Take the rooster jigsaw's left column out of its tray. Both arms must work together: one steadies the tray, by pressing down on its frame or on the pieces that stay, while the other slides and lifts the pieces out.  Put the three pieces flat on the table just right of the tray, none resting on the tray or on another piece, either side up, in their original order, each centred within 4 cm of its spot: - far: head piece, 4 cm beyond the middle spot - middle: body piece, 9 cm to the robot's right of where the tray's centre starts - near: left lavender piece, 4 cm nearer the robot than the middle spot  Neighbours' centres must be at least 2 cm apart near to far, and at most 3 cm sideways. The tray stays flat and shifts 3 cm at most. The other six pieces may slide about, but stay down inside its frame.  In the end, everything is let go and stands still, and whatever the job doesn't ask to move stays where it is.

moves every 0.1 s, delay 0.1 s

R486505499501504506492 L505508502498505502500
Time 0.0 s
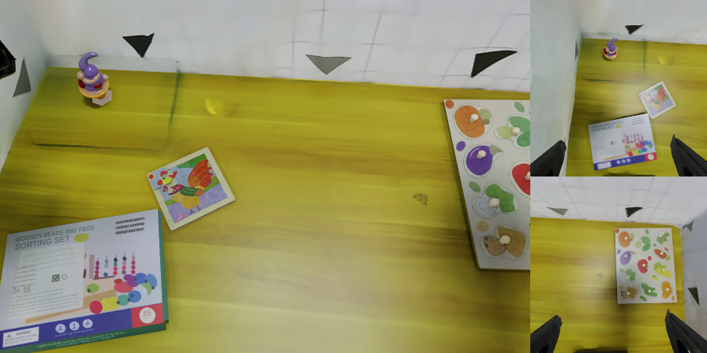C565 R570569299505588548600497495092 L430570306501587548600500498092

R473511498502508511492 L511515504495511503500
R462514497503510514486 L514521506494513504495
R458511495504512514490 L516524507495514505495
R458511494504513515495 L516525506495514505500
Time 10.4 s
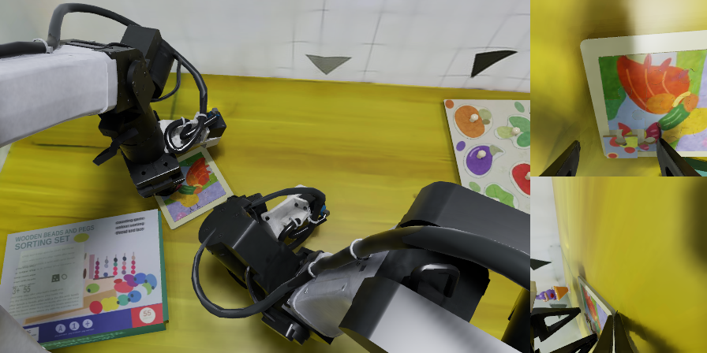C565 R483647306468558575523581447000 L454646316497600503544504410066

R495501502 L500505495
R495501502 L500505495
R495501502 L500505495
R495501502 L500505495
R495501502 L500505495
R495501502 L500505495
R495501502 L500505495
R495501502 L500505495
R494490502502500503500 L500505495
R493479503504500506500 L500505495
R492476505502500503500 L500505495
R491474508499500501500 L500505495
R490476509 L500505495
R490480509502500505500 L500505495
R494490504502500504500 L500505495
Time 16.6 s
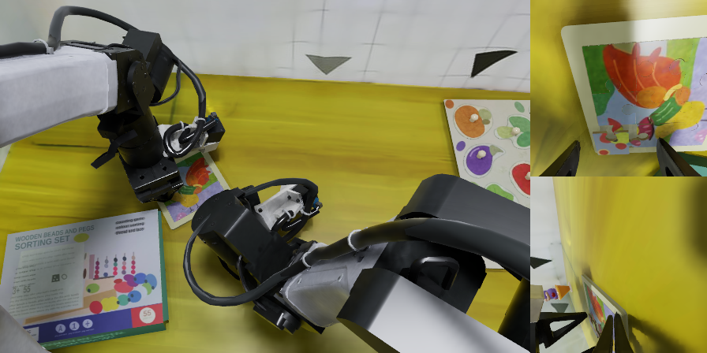C565 R480646308467558574523581446000 L454646313496600499545501411066

R503505497 L501504502500496498500
R503505497 L501504502500496498500
R503505497 L501504502500496498500
R503505497 L501504502500496498500
R504505498 L500504502500496498500
R504505498 L501504502500496498500
R503504498 L501504502500496498500
R503505497 L501504502500496498500
R503504498 L501504502500496498500
R503505498 L501504502500496498500
R503504498 L501504502500496498460
R503504498 L501504502500496498460
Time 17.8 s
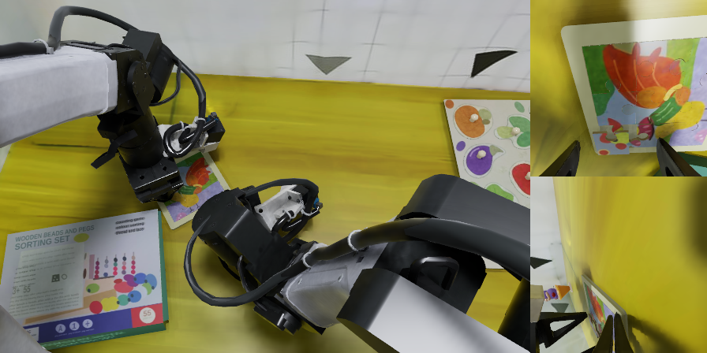C565 R480646308467558574523581446000 L454647313497600499545500411055

R503504498 L499504503501496499477
R503504498 L497504504501496500492
R503504498 L498504503500496500492
R503504498 L498504503500497500493
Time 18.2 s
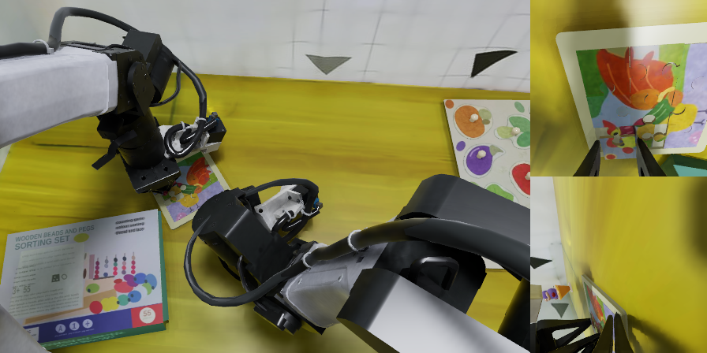C565 R480646308467558574523581446000 L455647312498600498546499411030

R503503499 L499490508505497499490
R503503499 L500477513510497498490
R502503498 L510470515509502498490
R502503498 L521463517507506499490
R502503498 L532464521505512499490
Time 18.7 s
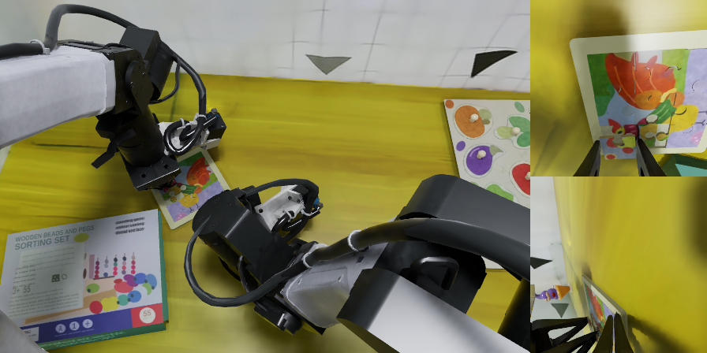C565 R481646308467558574523581446000 L456644313498600500545501411030

R502503499 L542468526506517498490
R502503499 L534479520504514498490
R502503499 L534487516501515499490
R502503499 L537487517500517499490
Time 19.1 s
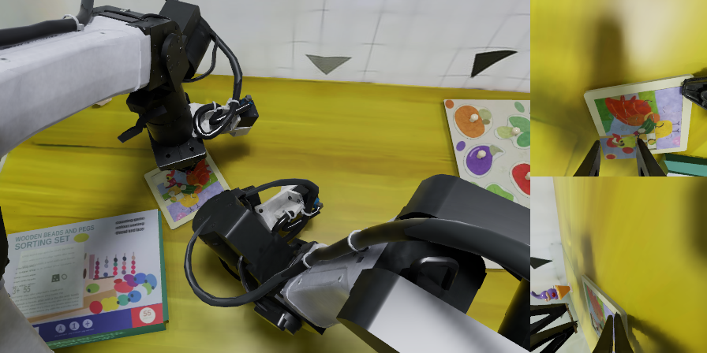C565 R481646308467558574523581446000 L466639318498600502532502405029

R502503499 L538487518501517499490
R502503499 L538491517501517498490
R502503498 L535494516501516498490
R502503498 L533495515501515498490
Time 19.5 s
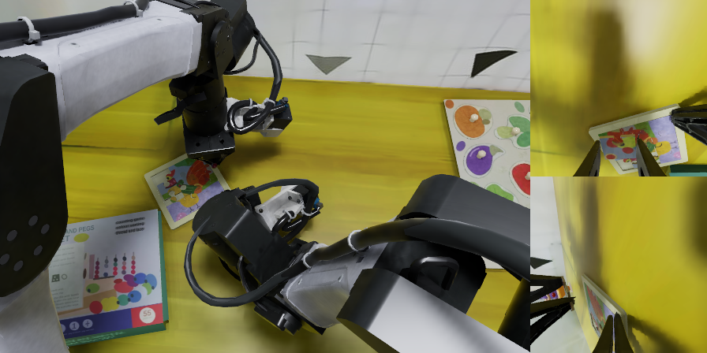C565 R481646308467558574523581446000 L477640322497600499515500401029

R502503499 L525493511501512497490
R502503499 L520494510502509497490
R502503498 L517495509502507497490
R501503498 L517497509502506497490
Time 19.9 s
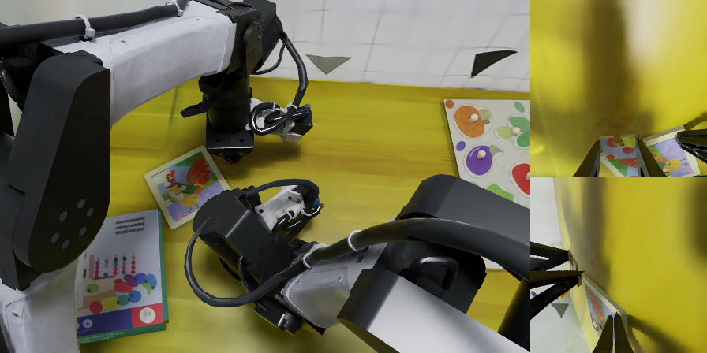C565 R481646308467558574523581446000 L484644324496600498504498400029

R502503499 L516496509502506497490
R502503499 L514494509502505497490
R502503499 L514493510503504496490
R501503498 L515493510503504496490
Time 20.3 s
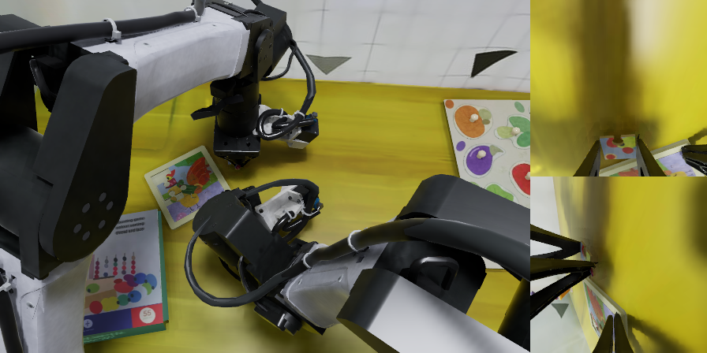C565 R481646307467558574523581446000 L486646324495600496500496400029

R501503498 L515494510502504496490
R502503499 L515493509502504496490
R502502499 L512491508503503496490
R502503499 L511491506502503496490
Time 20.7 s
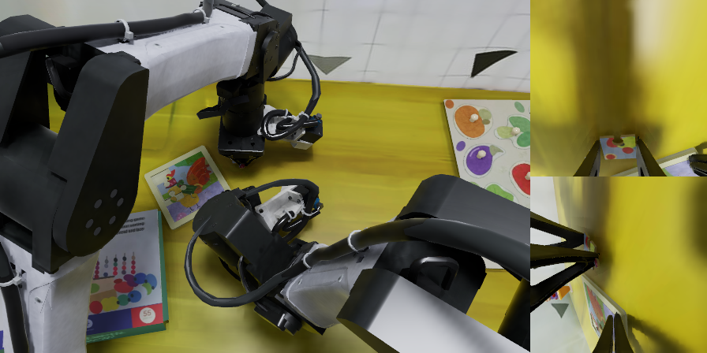C565 R481646307467558574523581446000 L487648325496600497497497400029

R502503499 L510491505502502497490
R501502499 L509491505501502497490
R501503498 L509491505501502497490
R501502499 L509491505502502497490
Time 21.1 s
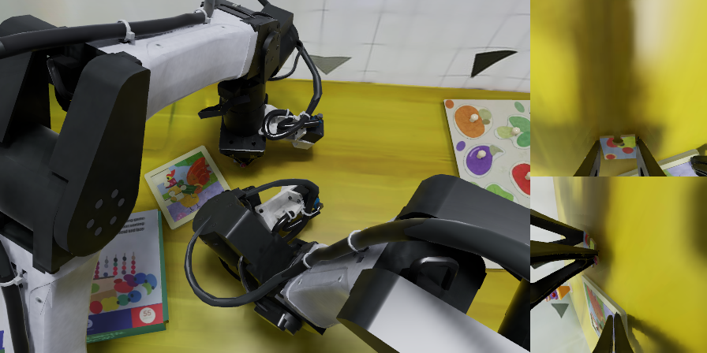C565 R481646307467558574523581446000 L488648325496600497496497400029

R502503499 L509491505502501497490
R502503499 L508491504501501497490
R501503498 L508491504501501497490
R501503498 L509491505502501497490
R502503499 L509491505502501497490
R502503499 L508491504501501497490
R502503499 L508491504501501497490
R502503499 L508491504502501497490
R502503499 L514493506502502496490
R501503498 L519496506502502495490
R501503498 L519498506502502495490
R501502499 L515500505501501495490
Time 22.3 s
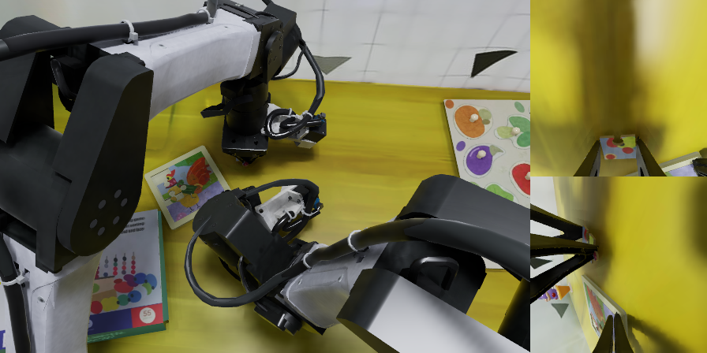C565 R481646307467558574523581446000 L490648326497600499495499400029

R502502499 L512500503500501496514
R502502499 L511500503500501496510
R501503499 L510500502500501496505
R501503498 L509501499499501497500
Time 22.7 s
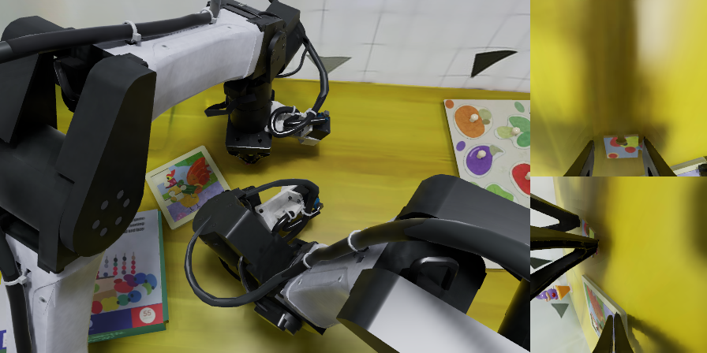C565 R481646307467558574523581446000 L490647327498600501495501400040

R501502498 L509501499499501497500
R502503499 L509501499499501497500
R502502499 L509501499499501497500
R502503499 L510489502502501495500
R501503499 L512477505505501494500
R501502499 L501472500504496494500
R501503498 L488468493503491495500
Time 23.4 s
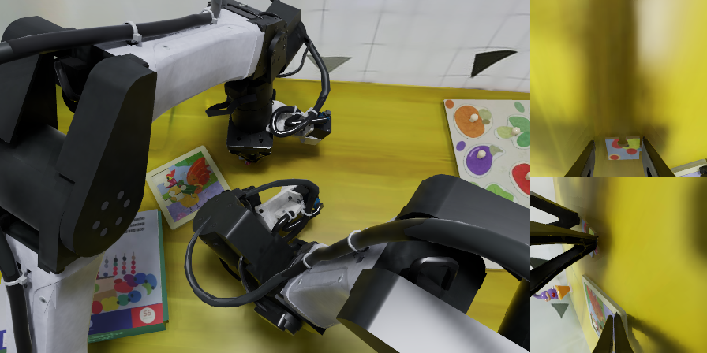C565 R481646307467558574523581446000 L491647327499600501495501400039

R501502499 L474467488502485496500
R501502499 L467467488503481496500
R502502499 L469472492503481496500
R501502499 L468477491502481497500
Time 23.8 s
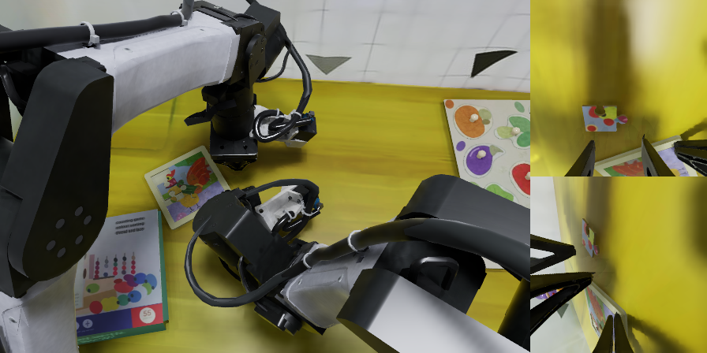C565 R481646307467558574523581446000 L483644322498600499506500400039

R501503499 L467480488502480497500
R501502499 L467480488502480497500
R502503499 L467482489503480497500
R501503499 L471485491504482498500
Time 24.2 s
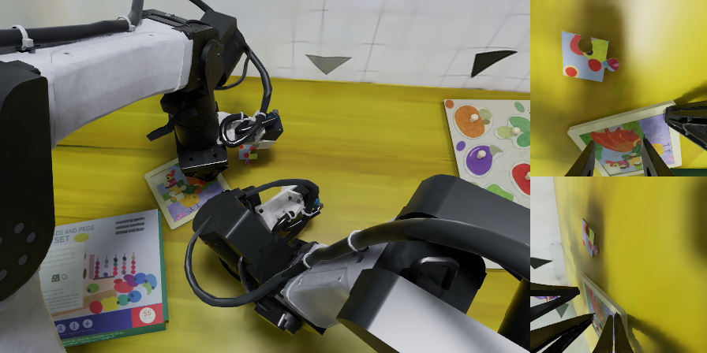C565 R481646307467558574523581446000 L471643316497600497526498404039

R501502498 L474487491503483498500
R501502498 L480487495503486498500
R502503499 L484488498504489498500
R502503499 L487490499504491498500
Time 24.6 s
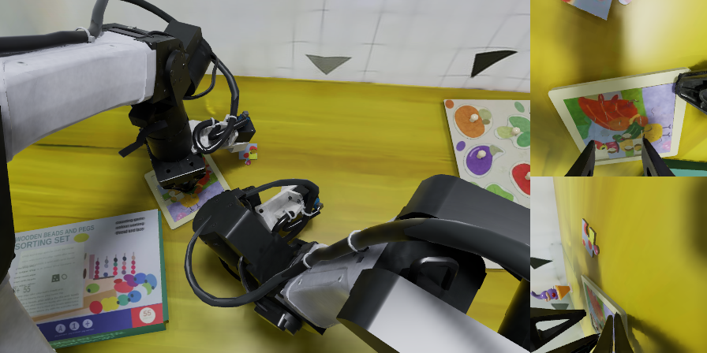C565 R481646307467558574523581446000 L463644313497600495539497408039

R501503499 L489490499504492498500
R501503498 L490490500504493498500
R501503498 L491488501505493498500
R502503499 L492488502505493498500
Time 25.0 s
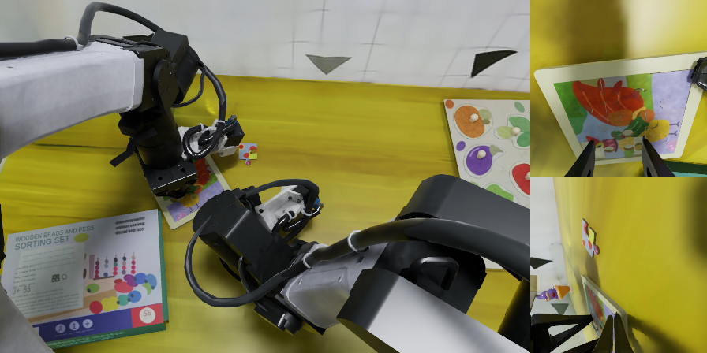C565 R481646307467558574523581446000 L460646311497600495543496410039

R502502499 L492489501504494498500
R502502499 L492490501503494498500
R501503499 L494488502504495498500
R501503499 L495488502504496498500
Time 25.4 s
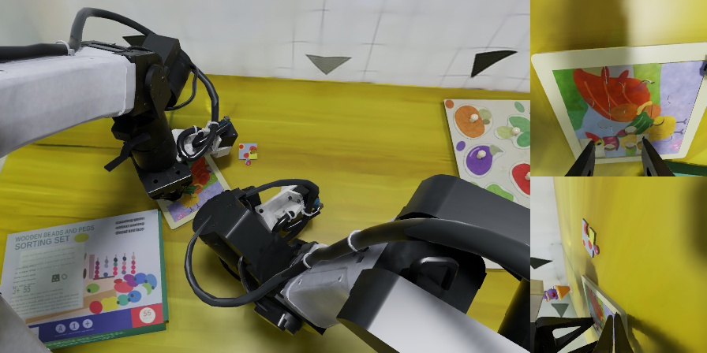C565 R481646307467558574523581446000 L459647311498600495546497411039

R501503498 L496488502503496499500
R501502498 L497488502503496499500
R502503499 L497488503503497499500
R502502499 L497488503503497499500
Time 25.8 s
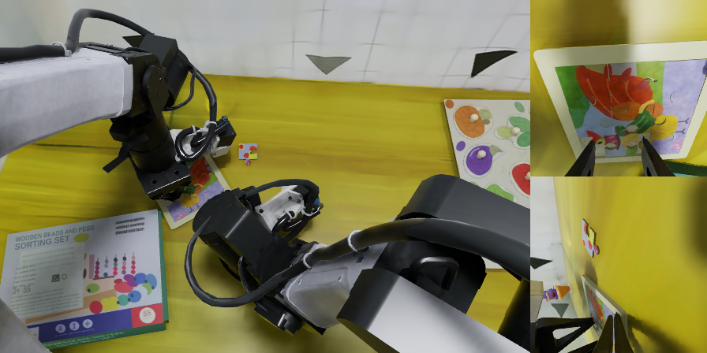C565 R481646307467558574523581446000 L458647311498600496547497412039

R502503499 L497488503503497499500
R501503499 L497488503503497499500
R501503498 L497488503503497499500
R501502498 L497488503503497499500
R502502499 L498488503504498499500
R502503499 L499490502503499499500
R502503499 L500495500
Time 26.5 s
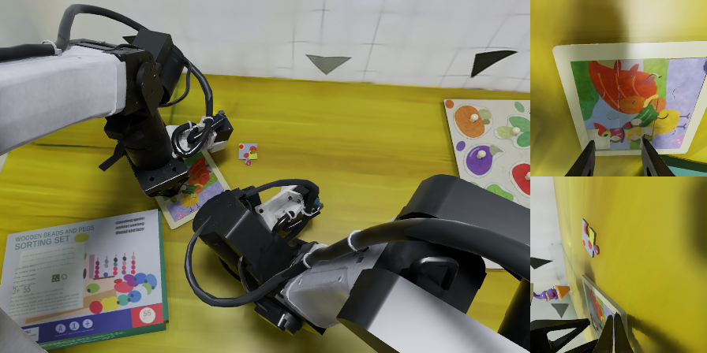C565 R481646307467558574523581446000 L458644312499600499549500413039

R501503499
R501503498
R501502498
R502503499
R502503499
R501503499
R501503498
R501502499 L500502499
R502503499 L500505498500499500500
R502502499 L501508497
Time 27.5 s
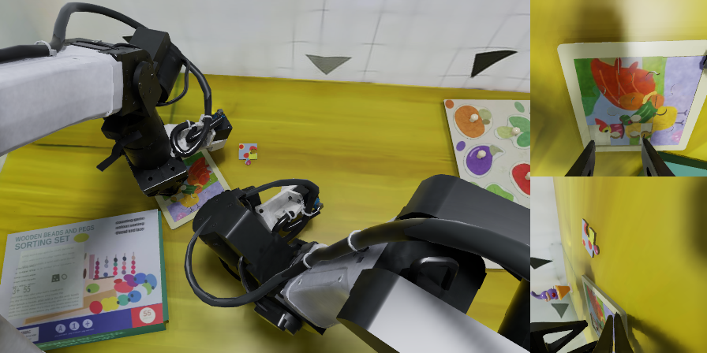C565 R481646307467558574523581446000 L457645311499600499549499413039

R501503498 L501506499
R501503498 L501506500
R501502499 L501507499
R502503499 L501508498500500500500
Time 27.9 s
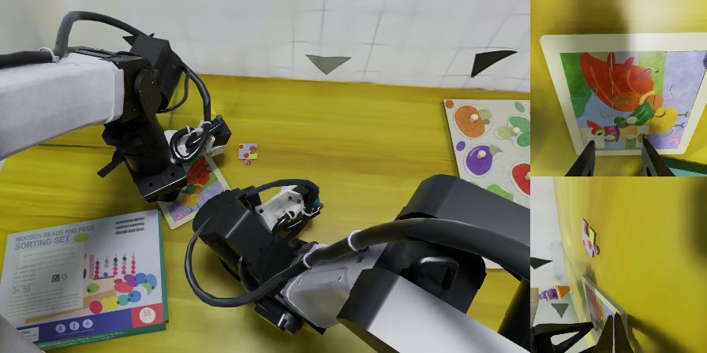C565 R481646307467558574523581446000 L457647309499600498550499413039

R502502499 L501505499
R501503499 L502503501
R501503498 L501503501
R501502498 L502503501
R502503499 L502503501
R502503499 L501503501
R501503499 L501503501
R501503498 L501504500
R501503499 L502503501
R502502499 L502504501
R501502499 L501504501
R501503498 L501504500
R501502499 L502503501
R501502499 L501503501500500500483
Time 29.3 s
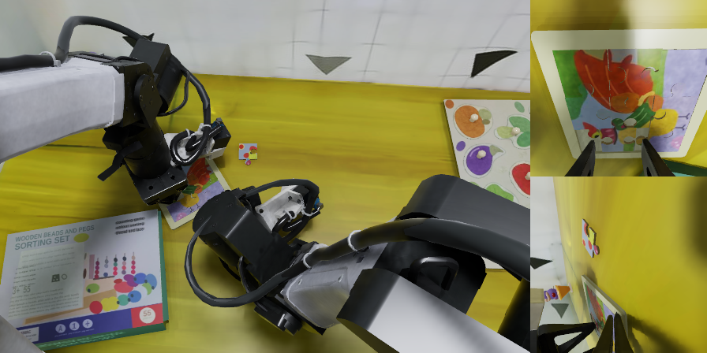C565 R481646308467558574523581446000 L457647309499600498550499413039

R501503499 L502503501500500500483
R501502499 L501504501500501500492
R501503499 L501504501500501500494
R501502499 L501504501500501500494
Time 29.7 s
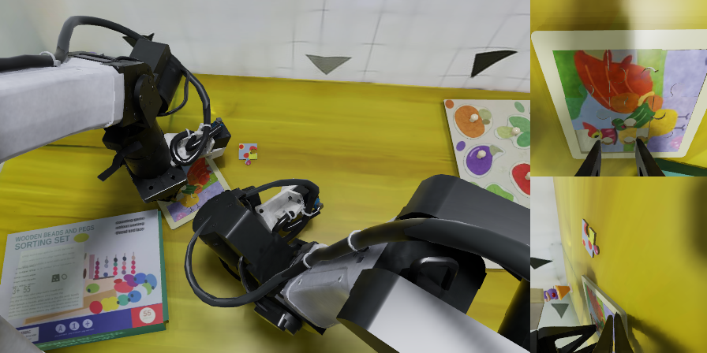C565 R481646308467558574523581446000 L457647309499600498550499414028

R501502499 L501503501500501500494
R501503499 L502490506505501499504
R501503498 L504477511510501498500
R501503498 L511470511507505498500
R501503499 L518471509501508498500
R502503499 L527478510496513499500
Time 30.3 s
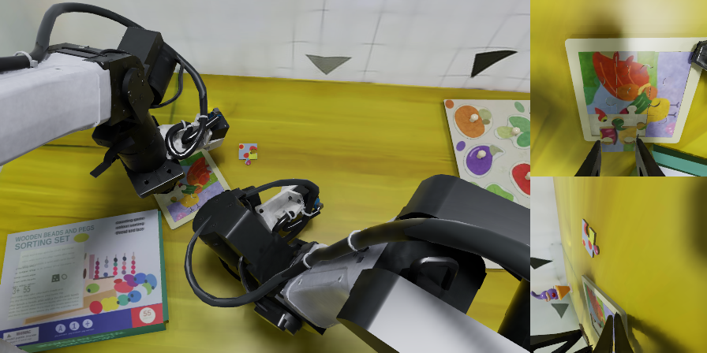C565 R481646308467558574523581446000 L458640310500600502550502413028

R502503499 L537483514495518498500
R501503499 L543494513492522497500
R501503498 L545501510490524497500
R501503498 L547505510489525497500
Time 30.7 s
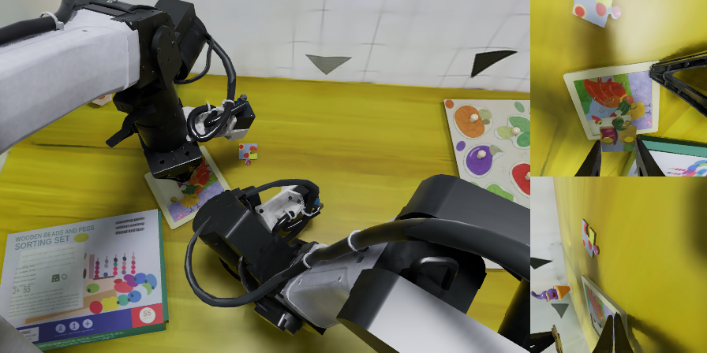C565 R481646308467558574523581446000 L468634312500600493534493406028

R501503499 L548506510489525496500
R502503499 L535506509493519496500
R501503499 L531511507494517496500
R501503499 L528512506494516497500
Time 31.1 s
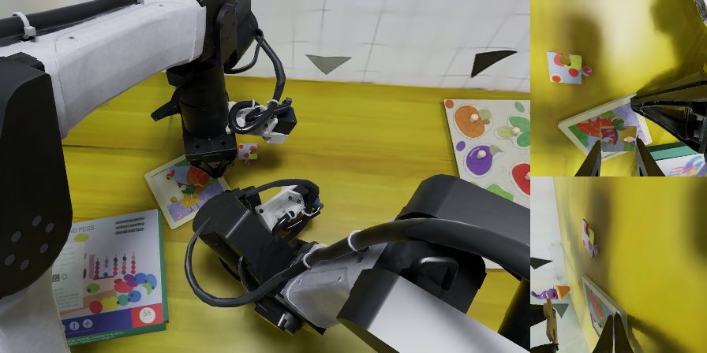C565 R481646308467558574523581446000 L479635313499598482516483403028

R501503498 L529515506494516497500
R501502499 L522513503496512497500
R501502499 L518513503497509497500
R501502499 L516514504497508498500
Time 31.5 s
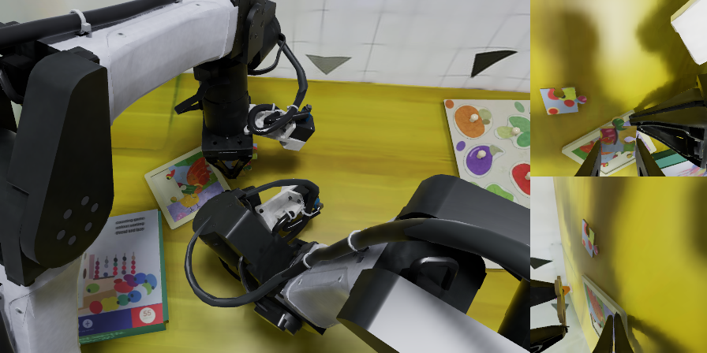C565 R481646308467558574523581446000 L484638314498598478506478403028

R501502499 L516516503497508498500
R501503499 L515516501496508499500
R501502499 L514514502497507498500
R501502499 L514513503498507498500
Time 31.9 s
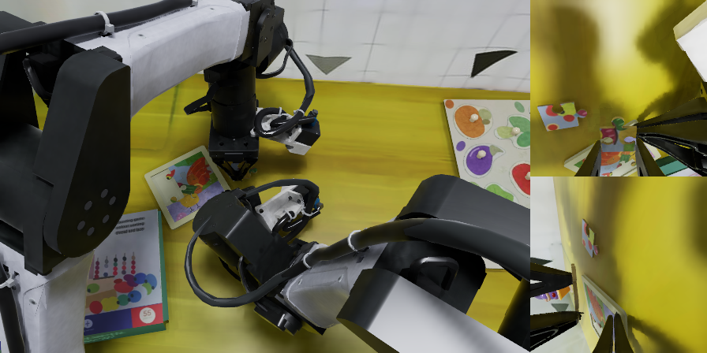C565 R481646308467558574523581446000 L486640314498597476502476403028

R501502499 L514514502498507498500
R501502499 L514513503498506498500
R501502499 L513511503498505498500
R501502499 L511509503499505498500
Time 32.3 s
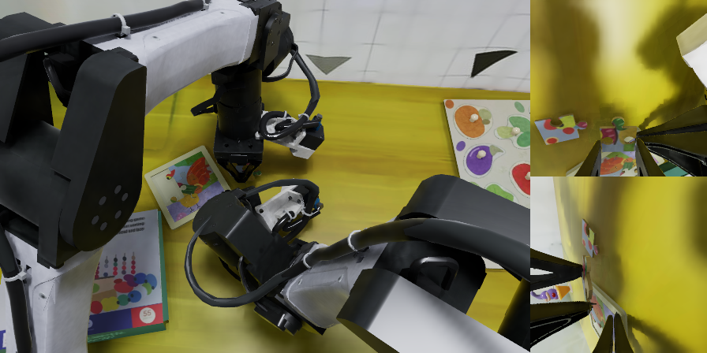C565 R481646308467558574523581446000 L487642314497597474499474403028

R501502499 L510508502499504499500
R501502499 L509507501499504499500
R501502499 L509507502499504499500
R501502498 L509507502499504499500
R501502498 L508508502499504499500
L508508501499504499500
L508508501498504499500
L508508501498504499500
L508508501499504499500
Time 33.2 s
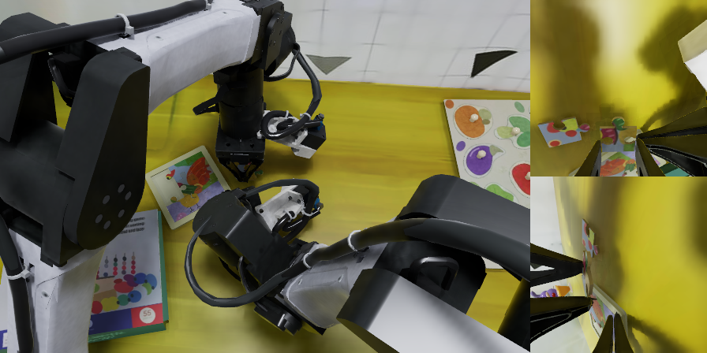C565 R481646307467558574523581446000 L488642315497597475499474403028

L508508501499504499500
L508508501499503499500
L508514502498505498500
L508520502498506498500
L508521502498505498500
L507520501498504499500
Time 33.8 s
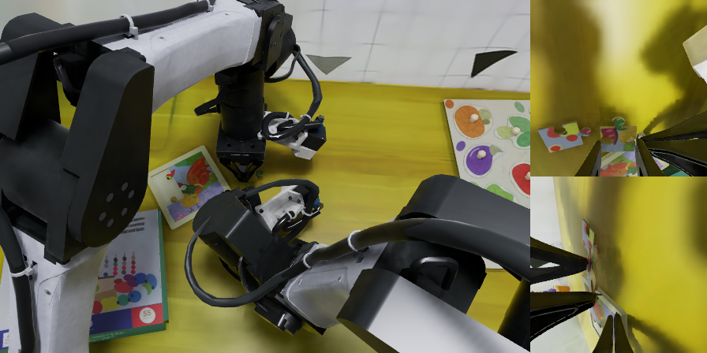C565 R481646307467558574523581446000 L488644315498597475497474403028

L506516499498504499514
L505515498498504499511
L505514497497504499506
L504513496497504500500
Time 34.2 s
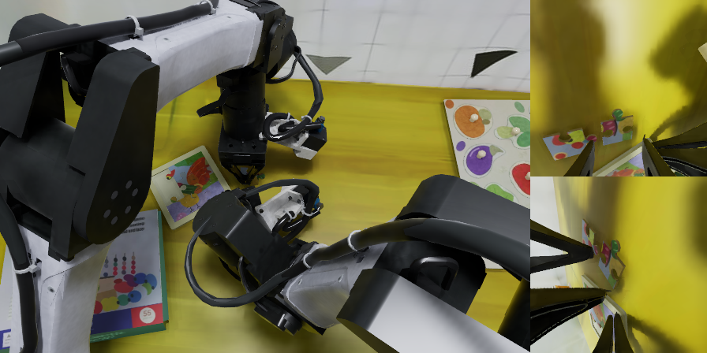C565 R481646307467558574523581446000 L489645316498597476496476403039

L504513496497503500500
L504513496497503500500
L506501499500503498500
L508489503503503496500
L501484501505499497500
L493479499506495497500
L483481496507490499509
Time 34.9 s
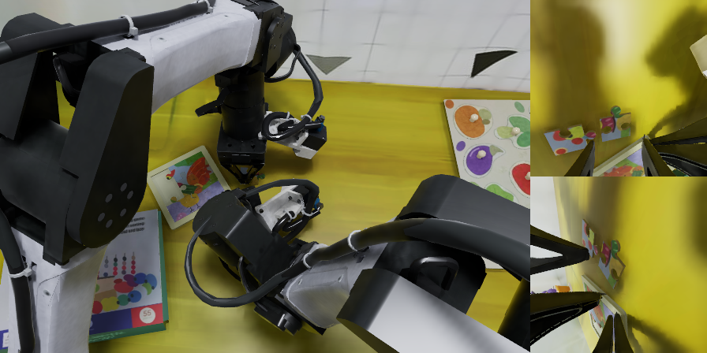C565 R481646307467558574523581446000 L488642315500598478496478402039

L475486496507485501509
L467494495507481503511
L462497495508479504507
L460500494509478505510
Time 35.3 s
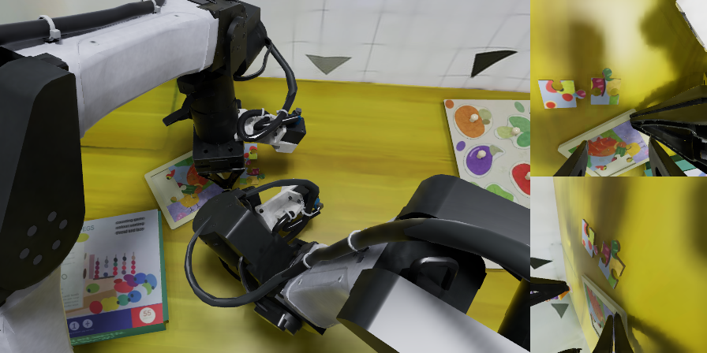C565 R481646307467558574523581446000 L480639313503599484511484402052

L461500494509479505508
L473500497506485505500
L477503498505487505506
L480507500505488504506
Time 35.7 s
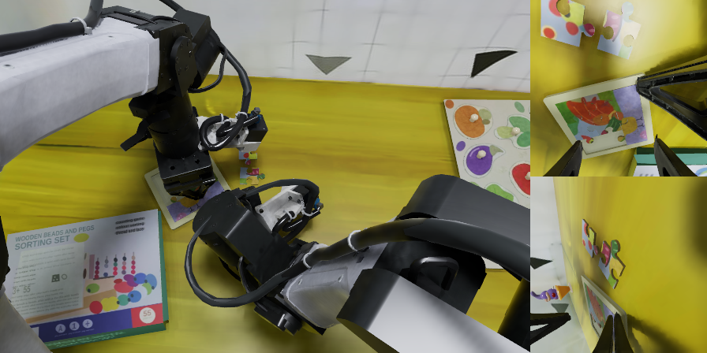C565 R481646307467558574523581446000 L468638310502600493533493406064

L478507498505488504500
L483504500504491503500
L487504501504494503500
L490506503504495503500
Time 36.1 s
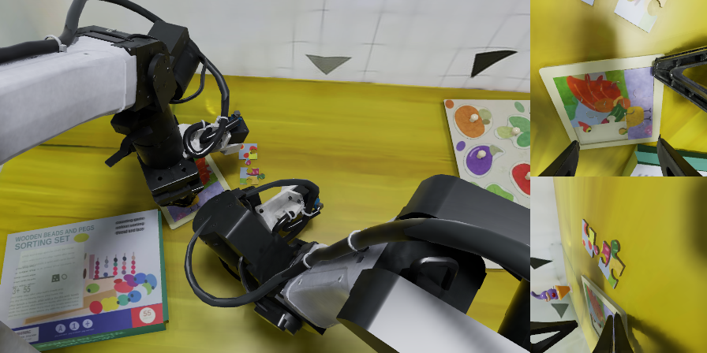C565 R481646307467558574523581446000 L463640308501600496542496409067

L491507502503496503500
L491507502502496503500
L491506502503496502500
L491506502503496502500
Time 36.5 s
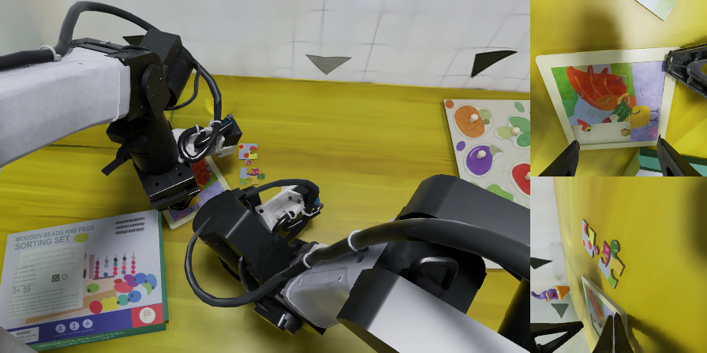C565 R481646307467558574523581446000 L461643308500600498547498412067

L492504502503497502500
L495502503502498502500
L496501503502499502500
L497500504
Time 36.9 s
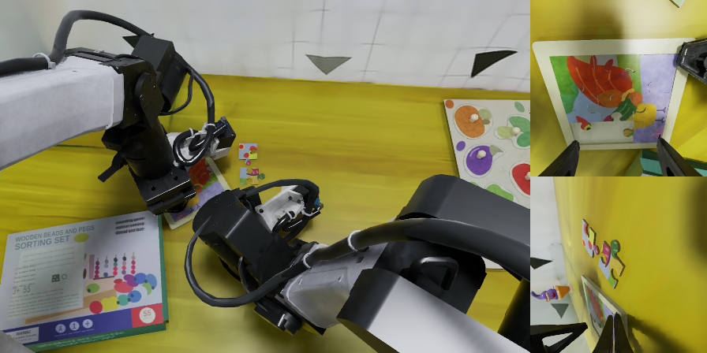C565 R481646307467558574523581446000 L459644307500600499549499413067

L497500504
L498500504
L498500504
L498500504
L498500504
L498500504
L498500503
L499500502
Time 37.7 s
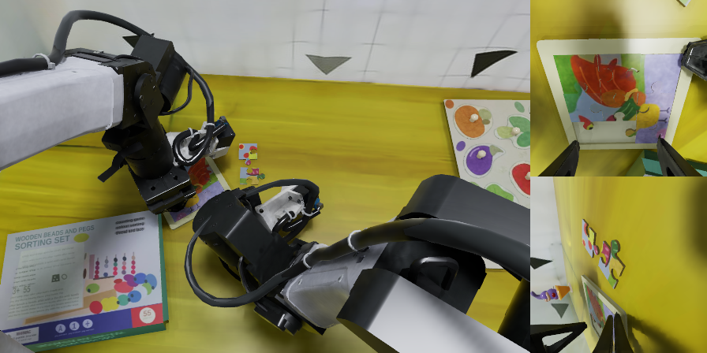C565 R481646307467558574523581446000 L459644308499600500550500413067

hold
hold
hold
hold
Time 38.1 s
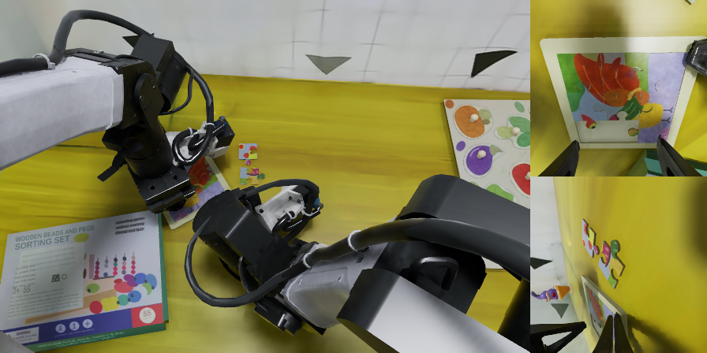C565 R481646307467558574523581446000 L459644308499600500550501413067

L500503501
L500506502
L500507501
L499510497497501501500
L498512493496501501500
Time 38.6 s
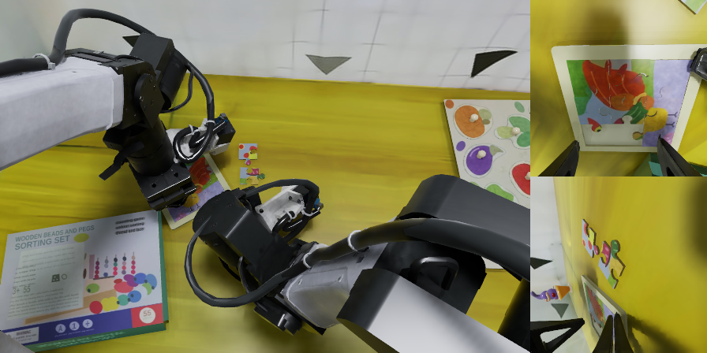C565 R481646307467558574523581446000 L459644310499600503550503413067

L498515492495501502500
L498514492495501502500
L498512494496501501500
L498510495496501501500
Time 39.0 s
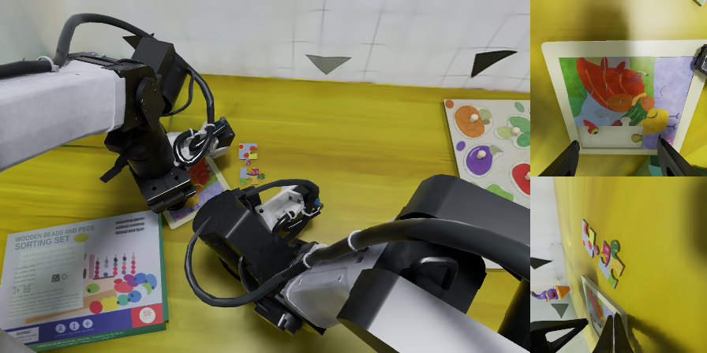C565 R481646307467558574523581446000 L459645309498600502550502413067

L499509495496501501500
L499509495496501501500
L499508495496501501500
L499508495496501501500
L499509495496501501500
L499509495496501501500
L499508495496501501500
L499508495496501501500
L499509495496501501500
L499509495496501501500
L499510494496501501500
L498512492495501501500
L498511492495501501500
L499511493495501501500
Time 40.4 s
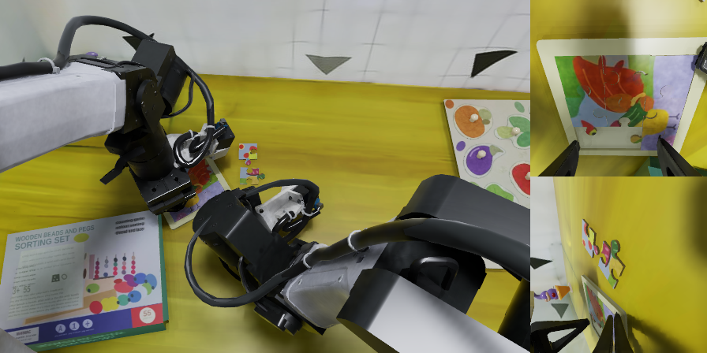C565 R481646307467558574523581446000 L458646309498600501550502413067

L499510495496501501460
L499509495496501501460
L499509495496501501468
L499509495496501501486
